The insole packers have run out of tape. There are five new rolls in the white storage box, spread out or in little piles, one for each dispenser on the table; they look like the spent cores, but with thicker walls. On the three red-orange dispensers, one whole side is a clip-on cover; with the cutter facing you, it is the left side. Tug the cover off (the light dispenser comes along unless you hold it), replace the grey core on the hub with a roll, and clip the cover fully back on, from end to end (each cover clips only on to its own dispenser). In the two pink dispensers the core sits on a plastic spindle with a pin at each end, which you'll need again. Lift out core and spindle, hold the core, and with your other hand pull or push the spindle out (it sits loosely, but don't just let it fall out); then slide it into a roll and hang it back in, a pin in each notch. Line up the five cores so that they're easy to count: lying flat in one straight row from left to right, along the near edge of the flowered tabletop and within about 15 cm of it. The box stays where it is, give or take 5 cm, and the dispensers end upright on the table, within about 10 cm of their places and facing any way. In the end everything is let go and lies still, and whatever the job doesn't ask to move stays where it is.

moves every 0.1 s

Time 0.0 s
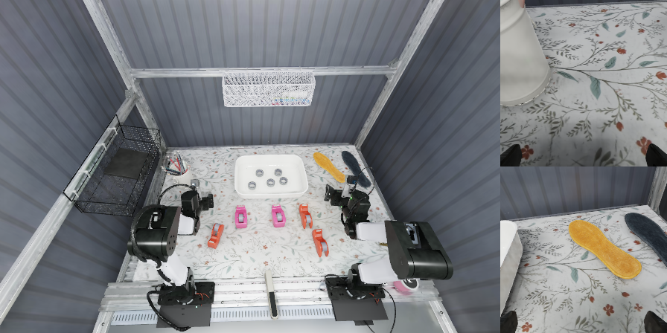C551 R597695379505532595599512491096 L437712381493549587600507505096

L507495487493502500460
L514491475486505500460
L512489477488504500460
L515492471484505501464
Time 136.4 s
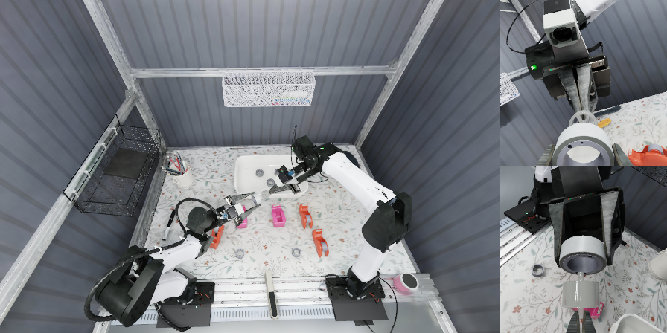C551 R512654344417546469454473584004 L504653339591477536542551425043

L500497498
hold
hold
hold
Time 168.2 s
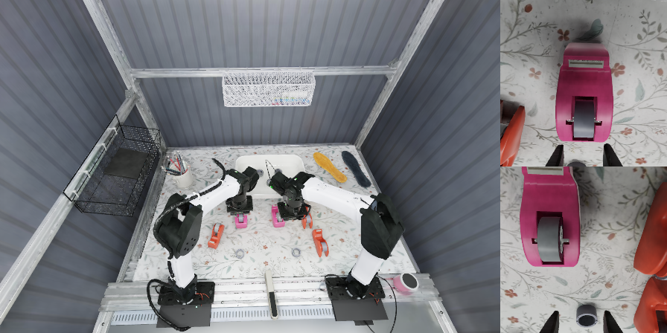C551 R538701341502600499599498513034 L486706348498600498600502506031

L501510501
L503509504
L504508505502501499500
L504508505503501499500
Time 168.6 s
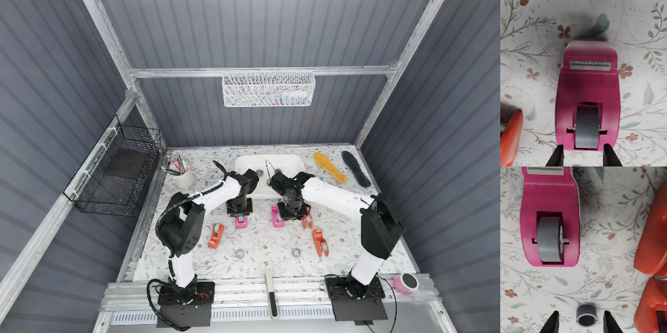C551 R538701341502600499599498513034 L486709348497600497600503506031

L503506504502501499500
L503506505502501499500
L504506505503501499500
L503505505503501499500
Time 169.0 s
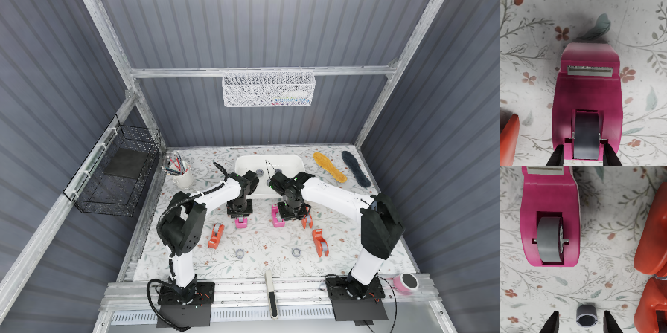C551 R538701341502600499599498513034 L486711348497600497600503506031

L503503504502501499500
L503500505502501499500
L503500505502501499500
L503500505502501499500
L503499505502502499500
L503500505
L503499505
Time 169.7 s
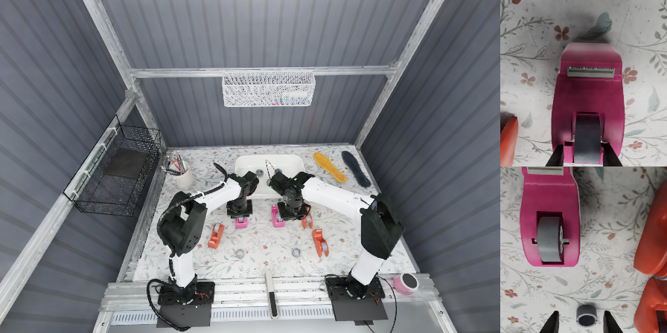C551 R538701341502600499599498513034 L486712347497600497600503506031

L503500504
L503499504
L502499503
L502500503
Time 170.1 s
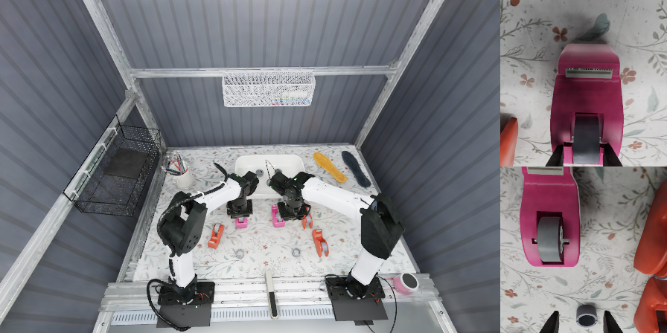C551 R538701341502600499599498513034 L486712348498600497600502505031

L501500502
hold
hold
hold
hold
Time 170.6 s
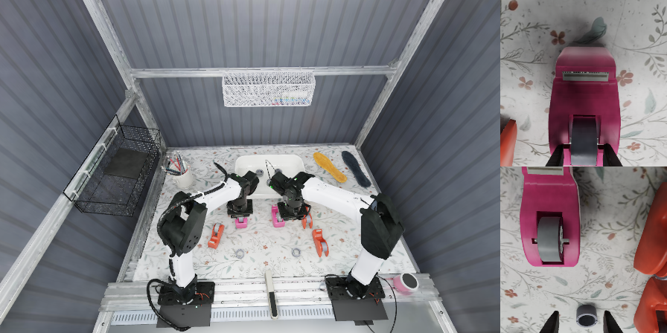C551 R538701341502600499599498513034 L487712348498600498600502505031

R500500500500500500514 L500499500500499500469
R500500500500500500514 L500499500500499500469
R500500500500500500508 L500500499500499500483
L500500498500500500483
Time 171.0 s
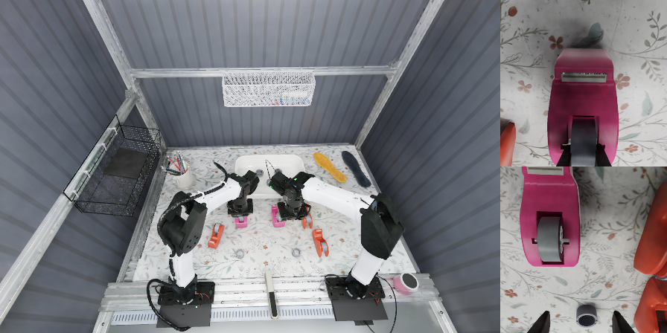C551 R538701341502600499599498513047 L487712349499600499600502505018

L499500498500500500483
hold
L499500498
L499500498
R501495499507496502500 L499498498
R502489497514492505500 L499495498
R504483497520489507500 L500493498
R503478498524486508500 L500490498
R500478503526485508500 L499482498
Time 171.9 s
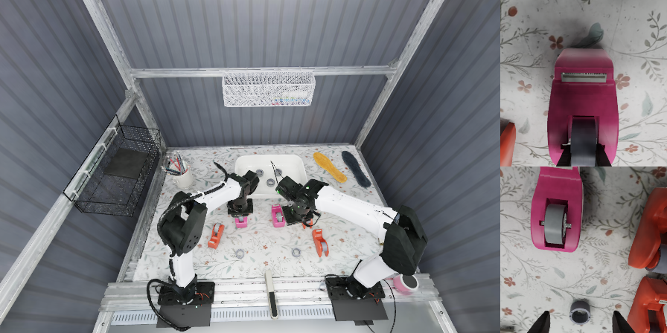C551 R540696338495599513597502523047 L487712349498600499600502505018

R500482505526486507500 L499474498
R500483505526486507500 L499466499
R499481506527486507500 L500462498
R498481506526487507500 L505455495505504499490
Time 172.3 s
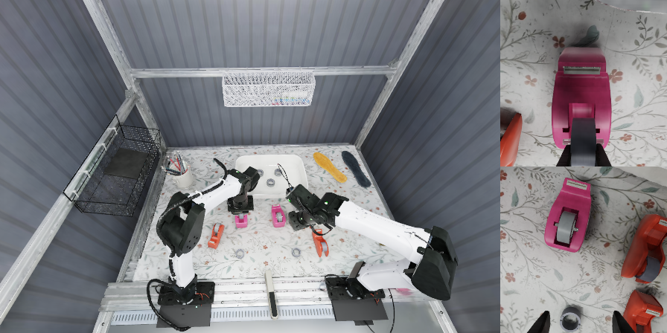C551 R541690336485593533593502537047 L488706350498600499600502505018

R497480507524488507500 L509449491508508498490
R496483508521490506500 L512449490510510497490
R497484508521491506500 L515449490512511497490
R496483506521490506500 L516451491513512497490
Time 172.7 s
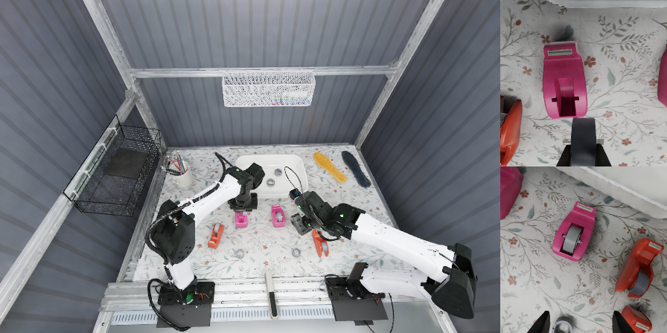C551 R542686336475585546588500547047 L493693347503600509600498495018

R497484505520491506500 L516455492513512498490
R496481505520491507500 L518454492513512498490
R496481505520491507500 L519452493514512497490
R496481505520491506500 L519453493514512497490
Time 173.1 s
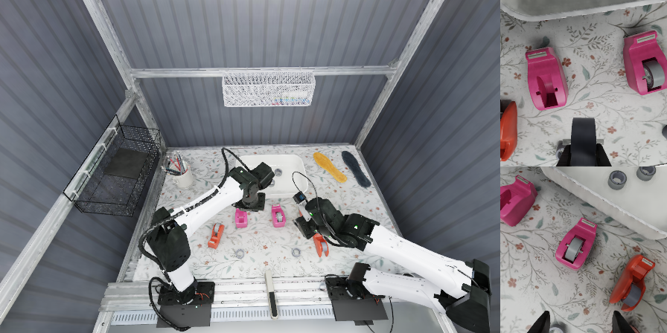C551 R543682335466576555583497556047 L500683345507598519598496482018

R496480504520491507500 L520453492514512497490
R495479504520491507500 L520452492515512497490
R495480504520491507500 L521453492515512497490
R495479503520491507500 L521452491515512496490
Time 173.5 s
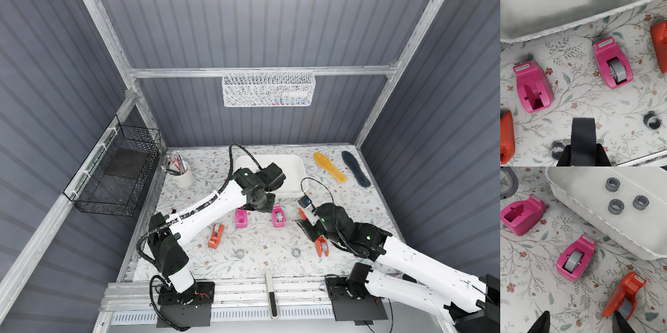C551 R543677334457565563578491562047 L509672341513595529595496469018

R495478503520491508500 L521451492515511496490
R495477502519490508500 L522450492515511496490
R494476502519490509500 L523450492515511496490
R494476501519489509500 L523454492514510497490
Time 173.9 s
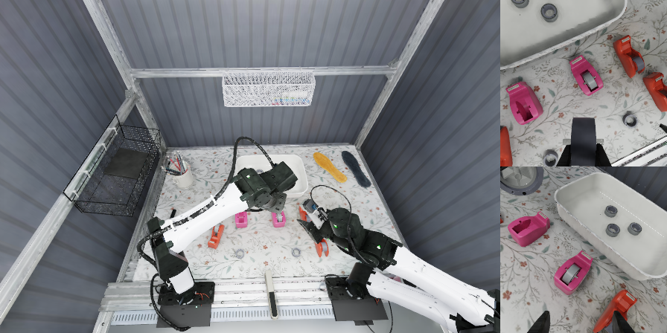C551 R544672333449553568572485567047 L518658338523589540590495457018

R494477500519489509500 L522461493513510499490
R494475499520488509500 L523466493512509500490
R493473498521488509500 L523466493511509501490
R493474498520489509500 L520469494510507500490
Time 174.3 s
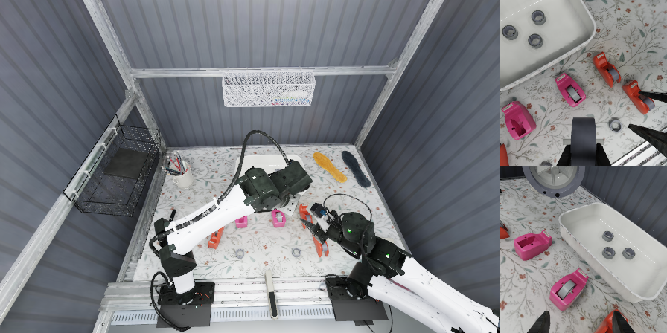C551 R545667332439538570567478571047 L527647335531583546585497448018

R493473497521487509500 L510478497507504501490
R494470496523486510500 L499490499505502502490
R494465494526484511500 L495495501503501503490
R493462491528482511500 L497496501503501502490
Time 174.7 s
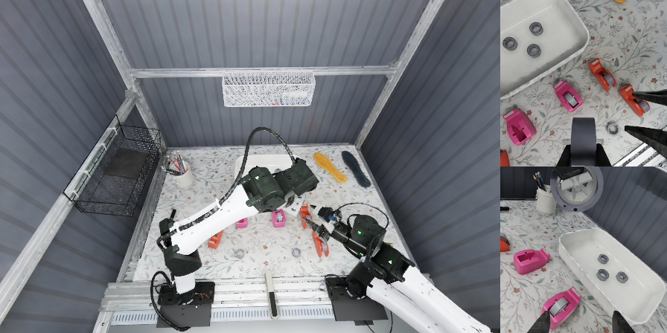C551 R546662332431522569562469572047 L529645334531582548584500446018

R491461489529480511500 L497495501
R491460488529480510500 L498495501
R489459487530479510500 L499495501
R488458486531479510500 L500495500
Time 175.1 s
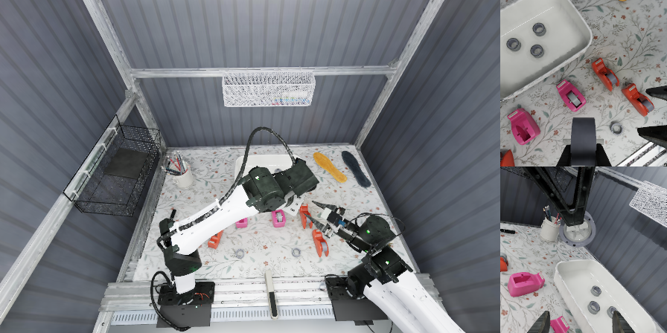C551 R545653331421502561555458572047 L528645335530582549584502446018

R485461488530479510500 L500495500
R483465490527481509500 L500496500
R485468491525484508500
R488471492521489507500
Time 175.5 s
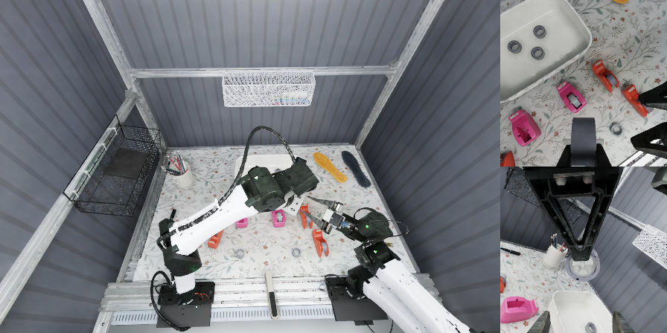C551 R540647332412488547546448572047 L529644335530581550584502445018

R491476493517493507500
R493481494513496506500
R493486496509498505500
R493490498507499504500
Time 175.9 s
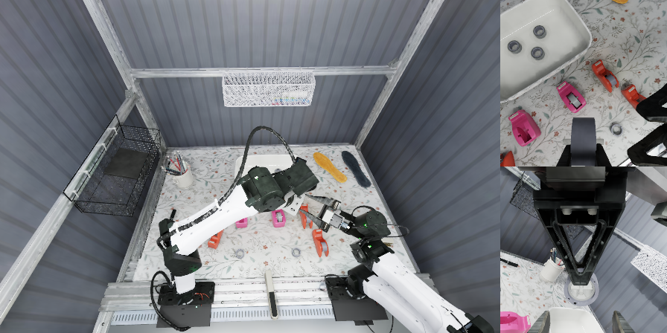C551 R537643331410482541543443570047 L529644335530581550584502445018

R494492501505500503500
R496492503505502503500
R499491503505502503500
R501488501506502504500
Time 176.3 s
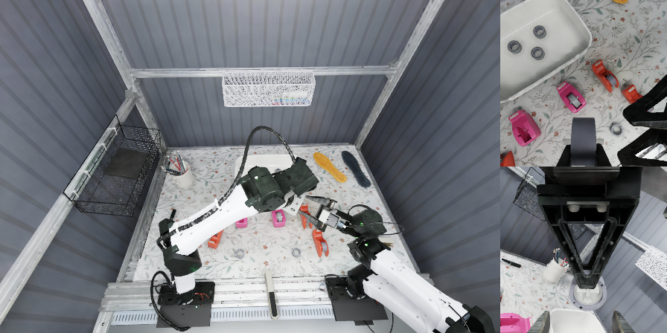C551 R535644331410482539542443571047 L529644335530581550584502445018

R502488500506502504500
R502488500505502504500
R502489500505502503500
R502491500504502503500
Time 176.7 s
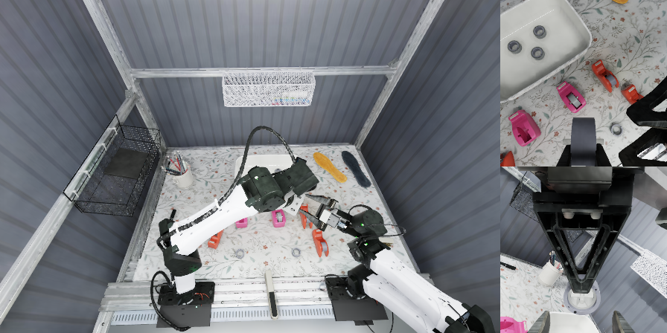C551 R536642332411479540544442568047 L529644335530581550584502445018

R501494499502501502500
R500497499
hold
hold
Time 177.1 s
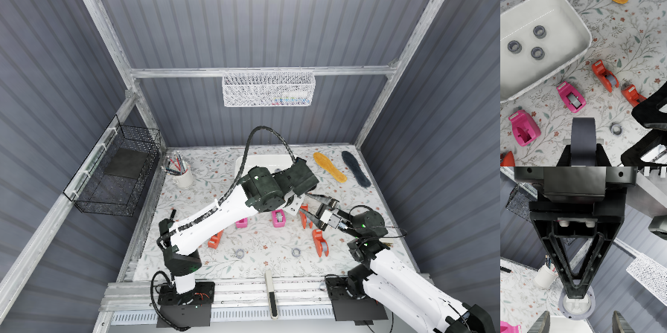C551 R536641331411477540545441567047 L529644335530581550584502445018

hold
hold
R495505503500499501500
R491507506500499503500
R492508506
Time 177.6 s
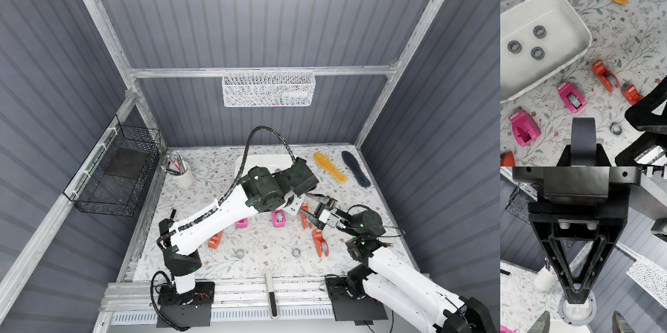C551 R534642332411476539545441567047 L529644335530581550584502445018

R492507507
R494501505
R495496502
R495497504
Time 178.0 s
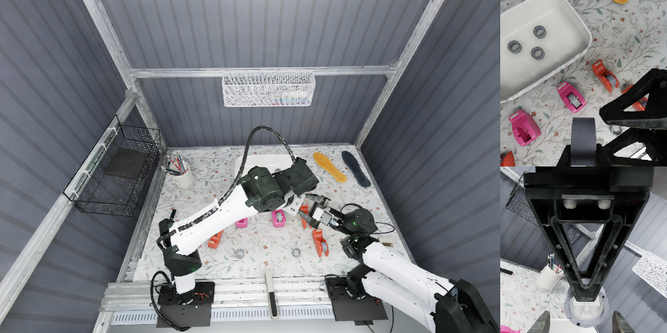C551 R531644334411477539545443569047 L529644335530581550584502445018

R495496505
R493496506
R495494505
R495493505503501501500
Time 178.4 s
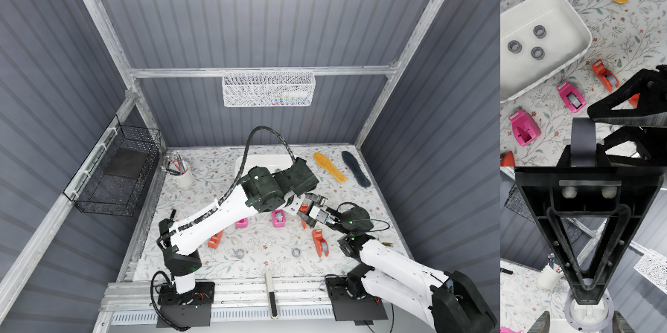C551 R529645336411477540545444569047 L528644335530581550584502445018

R494492504503501501500
R495493503503500500500
R498493503503501500500
R500494502503501500500
